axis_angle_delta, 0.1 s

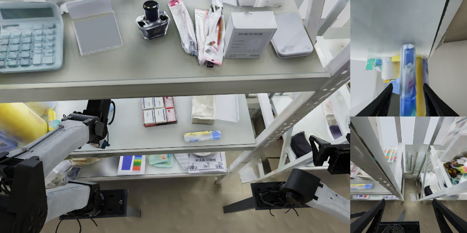R 109 -356 238, 84 -1 -54, 0 -100 2, 95. L 230 409 88, 28 79 -55, -94 34 1, 62. Camera -66 55 763, 44 -2 -90, -5 -100 0

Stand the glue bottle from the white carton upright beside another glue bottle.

right position: 0.0 0.0 0.0
left position: -0.1 -0.5 0.3; rotation: -0.98 0.18 0.11 0.3; gripper: 6.2
